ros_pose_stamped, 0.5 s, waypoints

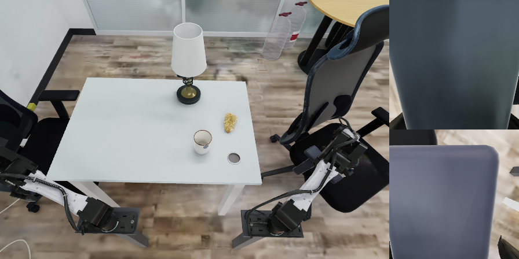R 314 -678 -144, -22 -7 -97, -49 87 5, 92. L 174 770 -157, 0 14 -99, 99 -11 -2, 91. Camera -155 3 883, 55 -1 -83, 2 -100 2
right_pose: {position: {x: 0.3141, y: -0.6779, z: -0.1445}, orientation: {x: 0.255, y: -0.960, z: 0.007, w: 0.118}}
right_gripper: {position: 0.0918}
left_pose: {position: {x: 0.1740, y: 0.7702, z: -0.1571}, orientation: {x: -0.745, y: -0.663, z: -0.048, w: 0.053}}
left_gripper: {position: 0.0907}

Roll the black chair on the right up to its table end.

right_pose: {position: {x: 0.3323, y: -0.6749, z: -0.0705}, orientation: {x: 0.250, y: -0.961, z: 0.026, w: 0.114}}
right_gripper: {position: 0.0914}
left_pose: {position: {x: 0.1784, y: 0.7752, z: -0.0804}, orientation: {x: -0.745, y: -0.659, z: -0.078, w: 0.072}}
left_gripper: {position: 0.0918}
